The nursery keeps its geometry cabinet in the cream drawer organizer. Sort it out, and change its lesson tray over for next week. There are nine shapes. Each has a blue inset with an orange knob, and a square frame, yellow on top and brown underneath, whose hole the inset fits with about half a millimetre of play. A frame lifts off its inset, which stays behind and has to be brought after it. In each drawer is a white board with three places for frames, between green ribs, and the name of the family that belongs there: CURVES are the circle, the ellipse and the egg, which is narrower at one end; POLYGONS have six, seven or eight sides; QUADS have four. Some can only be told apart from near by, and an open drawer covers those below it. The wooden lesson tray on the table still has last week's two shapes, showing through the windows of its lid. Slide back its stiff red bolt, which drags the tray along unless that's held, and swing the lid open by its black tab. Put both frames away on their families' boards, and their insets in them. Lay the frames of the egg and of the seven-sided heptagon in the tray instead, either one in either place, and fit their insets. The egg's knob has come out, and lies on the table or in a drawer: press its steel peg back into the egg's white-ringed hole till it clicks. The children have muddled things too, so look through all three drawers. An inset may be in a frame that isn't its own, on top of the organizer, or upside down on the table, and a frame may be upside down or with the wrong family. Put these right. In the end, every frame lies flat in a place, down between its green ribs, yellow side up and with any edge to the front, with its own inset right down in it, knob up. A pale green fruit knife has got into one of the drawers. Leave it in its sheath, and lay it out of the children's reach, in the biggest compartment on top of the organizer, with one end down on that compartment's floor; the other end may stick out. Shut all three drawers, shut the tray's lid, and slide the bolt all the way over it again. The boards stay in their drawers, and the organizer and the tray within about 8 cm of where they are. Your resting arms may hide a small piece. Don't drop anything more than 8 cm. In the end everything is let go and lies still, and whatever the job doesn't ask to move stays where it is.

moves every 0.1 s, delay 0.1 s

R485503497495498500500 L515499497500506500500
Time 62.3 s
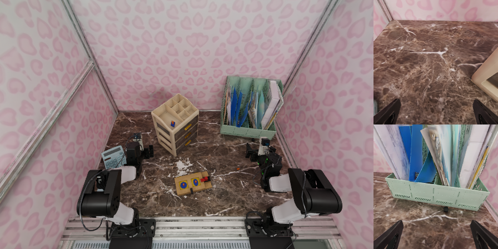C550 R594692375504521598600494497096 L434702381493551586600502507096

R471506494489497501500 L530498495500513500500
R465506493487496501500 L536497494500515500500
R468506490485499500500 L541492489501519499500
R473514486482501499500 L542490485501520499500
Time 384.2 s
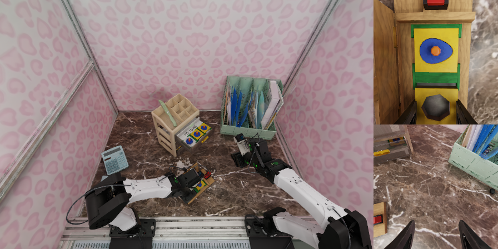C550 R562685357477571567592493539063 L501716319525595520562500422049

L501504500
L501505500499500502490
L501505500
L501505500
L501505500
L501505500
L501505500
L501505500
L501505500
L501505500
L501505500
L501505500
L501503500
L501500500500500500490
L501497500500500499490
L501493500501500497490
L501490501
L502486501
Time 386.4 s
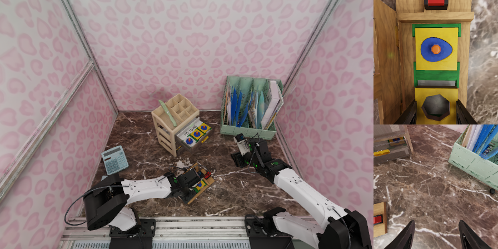C550 R562685357477571567592493539063 L500715319525595521562501422049

L504495502
L504497502
L504498502
L503498502
L502499501
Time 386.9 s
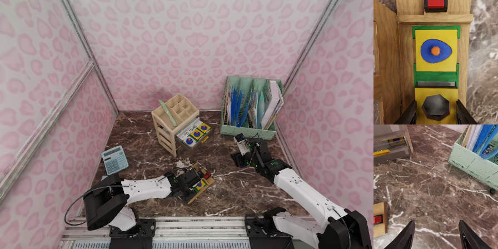C550 R562685357477571567592493539063 L501715319526594521562500422049

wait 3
L500501501499499500490
L499502502
L500503501499499501490
L500504501
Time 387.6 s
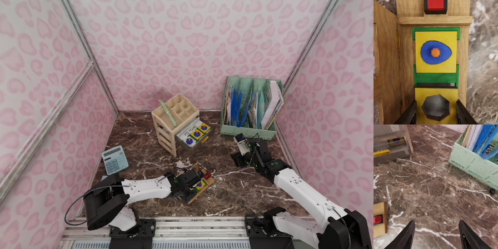C550 R562685357477571567592493539063 L501715319526594521562500422049

L500504501
L501503501499500501490
L501503501
L500503501
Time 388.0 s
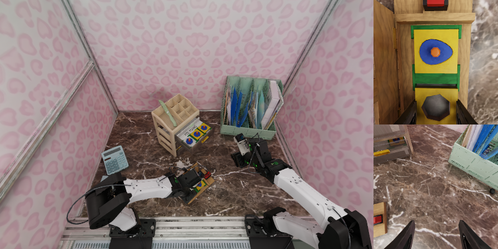C550 R562685357477571567592493539063 L501717319525595521562500422049

L500502501499500502490
L500503500
L500502500
hold
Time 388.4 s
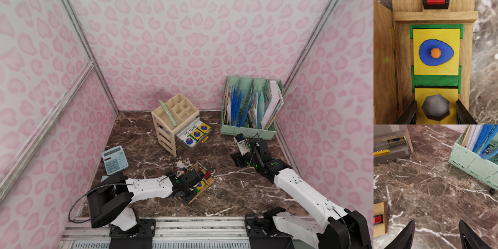C550 R562685357477571567592493539063 L501717319525595521562501422049

hold
hold
hold
hold
hold
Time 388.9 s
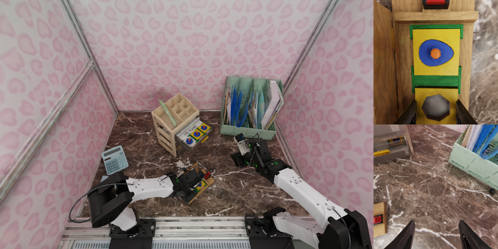C550 R562685357477571567592493539063 L501717320524595520562501422049

hold
hold
L500501500499500500514
L500501500499500500513
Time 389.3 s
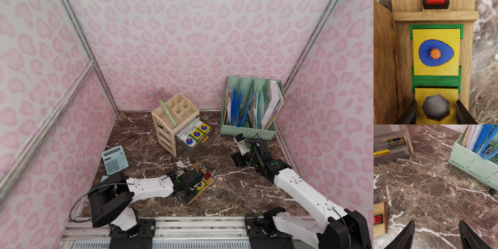C550 R562685357477571567592493539063 L501717320523595520562501422050

L500500500499500500510
hold
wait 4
L500490499
L500479499
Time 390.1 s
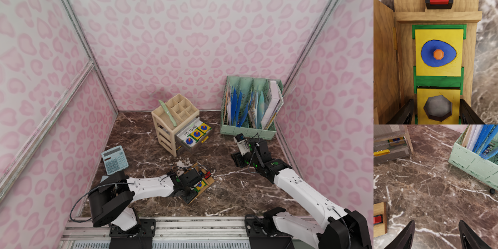C550 R562685357477571567592493539063 L501717320523595520563501422061

L501472500
L502467501
L501468500502501498500
L500472498
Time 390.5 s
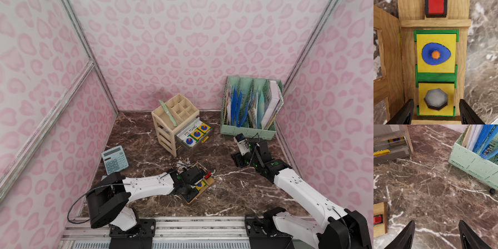C550 R562685357477571567592493539063 L502712320522596518563500422061

L500473497502502499500
L501472497502502499500
L504463496503504498500
L507456496504506497500
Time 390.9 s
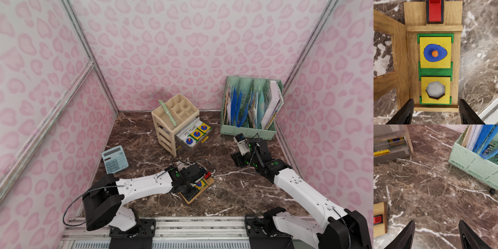C550 R562685357477571567592493539063 L502707319522596518562500422061

L509446495504509496500
L510439495505510497500
L508433499505511498500
L506429503506511499500
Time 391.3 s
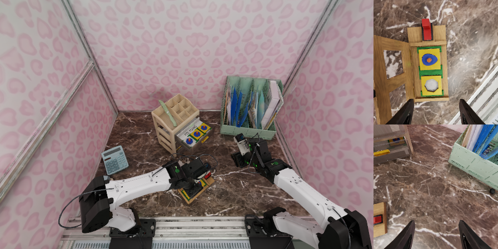C550 R562685357477571567592493539064 L507690319528594519557500418061

L501431513506509500490
L498436520506507502490
L493448533505504505486
L489455540504501506491
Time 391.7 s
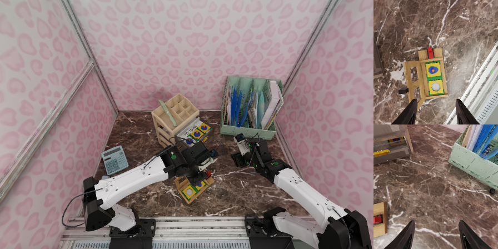C550 R562685357477571567592493539064 L512667325534591523551503414050

L485467541503499506488
L484476537502498506492
L484482533501498505495
L484486534500498505491
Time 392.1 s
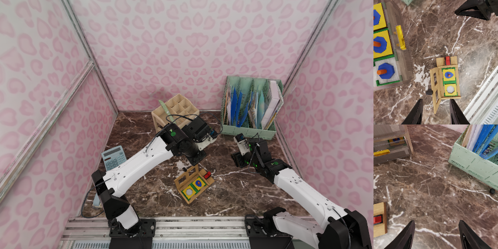C550 R562685357477571567592493539064 L510656340530591527554507416036

L483488537500497503491
L482490538499496503495
L487493523
L487496522498498501500
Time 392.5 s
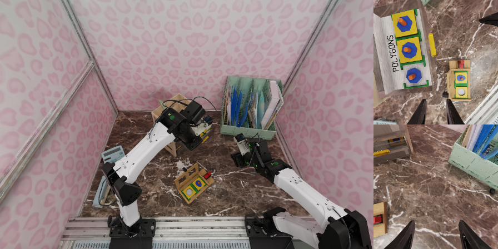C550 R562685357477571567592493539064 L506653354526592528560508420028

L486499523497498501500
L487498528497497500500
L488499523498497500500
L494506512497500499500
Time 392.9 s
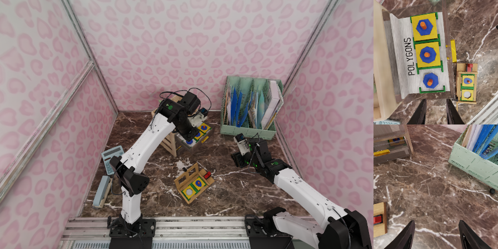C550 R562685357477571567592493539064 L503653364524593527564505423028

L499509505496501498500
L502509505496502497500
L502509505496501498500
L501510505
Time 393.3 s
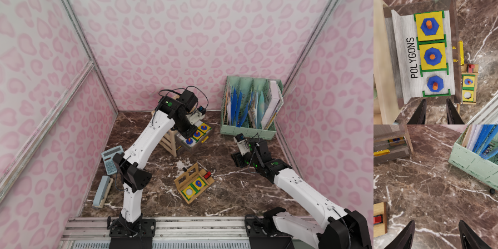C550 R562685357477571567592493539064 L502656366525594522565501424028

L501507502
L501506500
L501504501503501499500
L500499502505501498500
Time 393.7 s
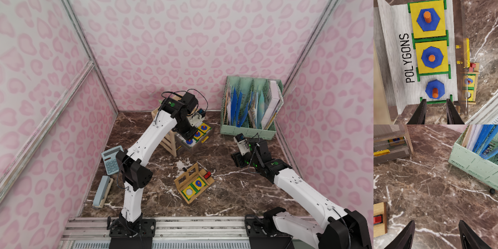C550 R562685357477571567592493539064 L502662366523596517565498424028

L500494502506501497500
L500488501507501496500
L500484501507501496500
L499483500507501497500
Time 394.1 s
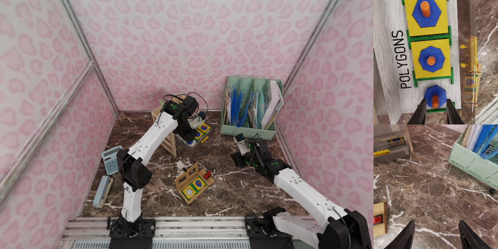C550 R562685357477571567592493539064 L503666367523596516565497424028

L499483500506501497500
L498484499505501497500
L498484499505501498500
L498486499505501498500
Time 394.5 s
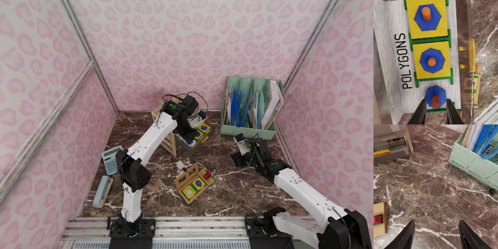C550 R562685357477571567592493539064 L503664367524595518565498424028

L499492499503501499500
L500498500
L500502501
L500504501
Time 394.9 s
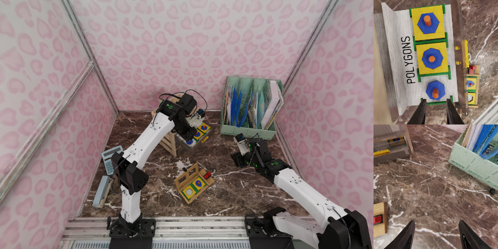C550 R562685357477571567592493539064 L502660366527594522564500423028

L500504501
L500504501
L500504501
L500503501
L500503501
L500503501
L500503501
L500503501
L500503501
L500502501
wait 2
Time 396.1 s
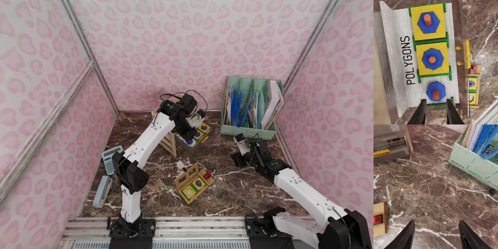C550 R562685357477571567592493539064 L502661367526594521564500423028

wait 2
L500503500
L499508500
L499512500
L499510500
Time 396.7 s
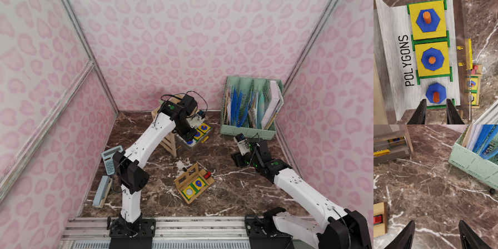C550 R562685357477571567592493539064 L502663367525595520564499423028

L500501501503500497500
L500496502504500496500
L500495501504500496500
L499495500504500497500
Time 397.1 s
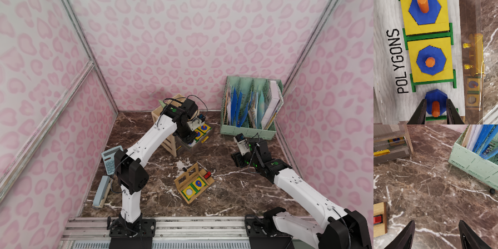C550 R562685357477571567592493539064 L502669367524595518564499423028

L499496500503500497500
L499497499503500498500
L499498499
L499497499
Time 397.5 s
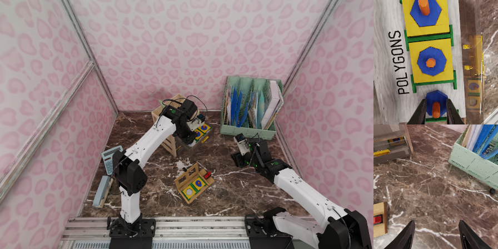C550 R562685357477571567592493539064 L503669367525595520564499423028

L499497499
L499497499
L498497498
L498498498501500499487
